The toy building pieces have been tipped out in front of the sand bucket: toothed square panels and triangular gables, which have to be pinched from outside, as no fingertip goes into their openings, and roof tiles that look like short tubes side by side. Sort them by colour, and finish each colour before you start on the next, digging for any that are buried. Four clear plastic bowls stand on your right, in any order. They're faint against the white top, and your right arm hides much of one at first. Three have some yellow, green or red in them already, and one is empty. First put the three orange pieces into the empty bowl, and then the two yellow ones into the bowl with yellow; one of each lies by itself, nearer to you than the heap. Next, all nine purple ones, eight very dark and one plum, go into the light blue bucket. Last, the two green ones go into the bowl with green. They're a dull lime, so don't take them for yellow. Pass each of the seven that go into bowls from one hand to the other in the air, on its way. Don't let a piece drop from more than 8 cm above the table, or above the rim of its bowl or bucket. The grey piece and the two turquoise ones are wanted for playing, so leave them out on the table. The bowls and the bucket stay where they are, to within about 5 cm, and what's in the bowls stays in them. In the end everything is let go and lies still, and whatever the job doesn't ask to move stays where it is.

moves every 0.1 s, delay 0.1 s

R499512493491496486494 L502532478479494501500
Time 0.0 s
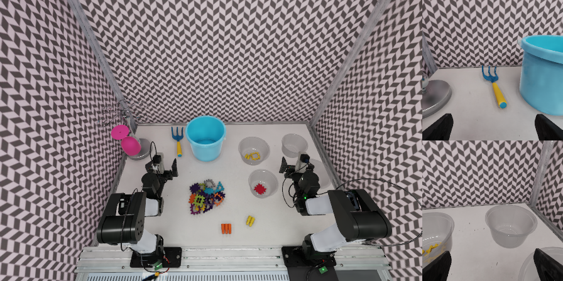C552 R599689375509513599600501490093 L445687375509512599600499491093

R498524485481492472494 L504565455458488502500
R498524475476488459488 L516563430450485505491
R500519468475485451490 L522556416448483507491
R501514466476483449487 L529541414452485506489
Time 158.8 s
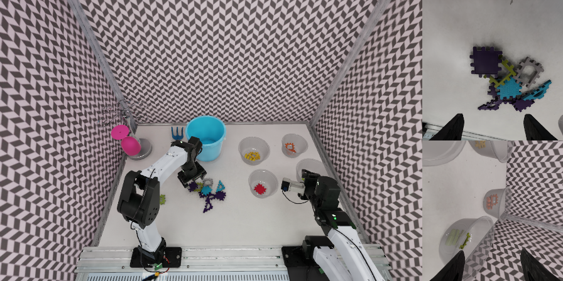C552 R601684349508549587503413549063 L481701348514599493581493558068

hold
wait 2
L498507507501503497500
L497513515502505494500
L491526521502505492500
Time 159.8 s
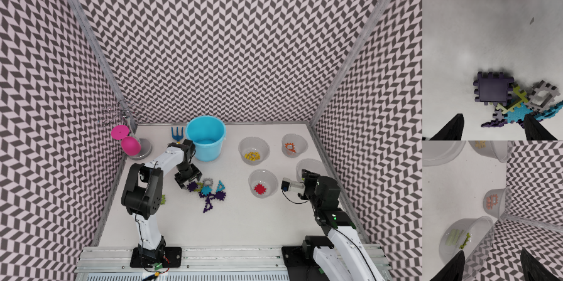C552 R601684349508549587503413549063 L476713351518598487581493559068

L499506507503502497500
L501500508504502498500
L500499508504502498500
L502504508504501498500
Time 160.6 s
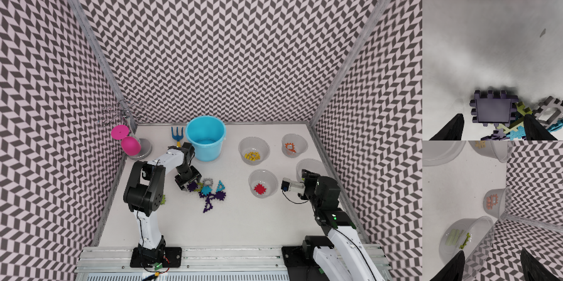C552 R601684349508549587503413549063 L476718352519597488581491558068

L502506502
L502501504
L502501503
L502501503
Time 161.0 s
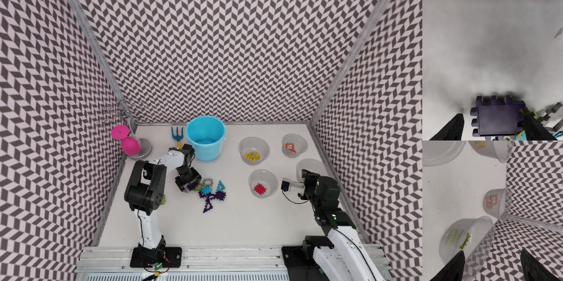C552 R601684349508549587503413549063 L475720352519597487581492558068

L502501503
L501501503
L500501502
hold
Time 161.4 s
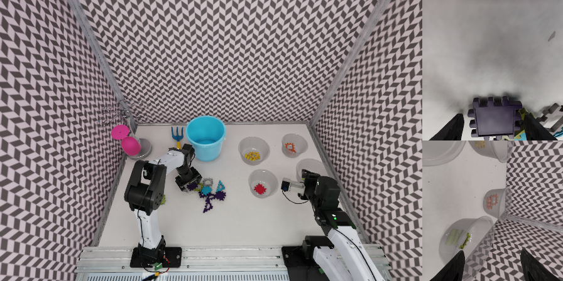C552 R601684349508549587503413549063 L476720353520597489581490558068

hold
hold
L495487494496499502500
L489475489493498504500
L496458485496497507500
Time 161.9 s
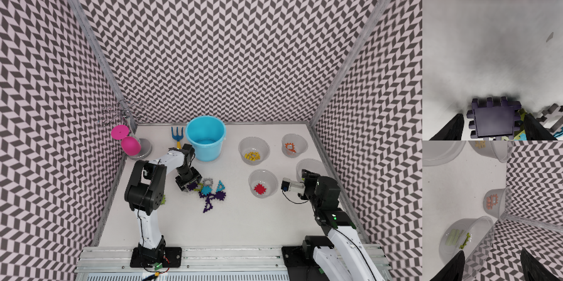C552 R601684349508549587503413549063 L476720352519597488581491557068

L505444486501496509500
L516442488507498507500
L525446491510501504500
L515464495508499503500
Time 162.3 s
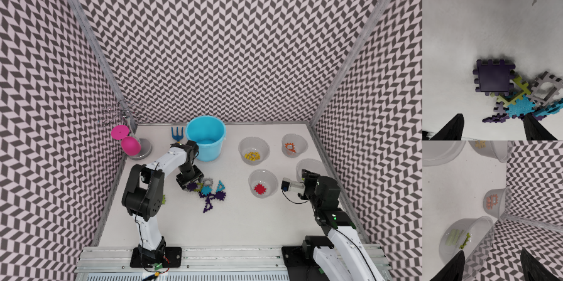C552 R601684349508549587503413549063 L479708348515598487583495556068

L503479498505497503500
L496487501503496503500
L494487504503496502500
L495487504503496502500
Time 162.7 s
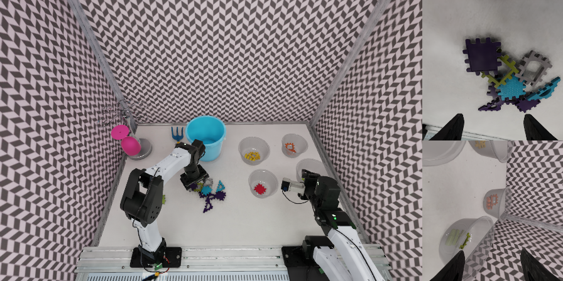C552 R601684349508549587503413549063 L483704346514598489584494554068

L496487504504496502500
L497488505504497501500
L498490504503498500500
L499494503
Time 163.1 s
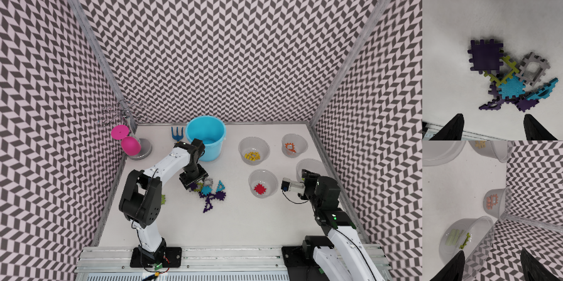C552 R601684349508549587503413549063 L483702346512599492582495556068

hold
hold
hold
hold
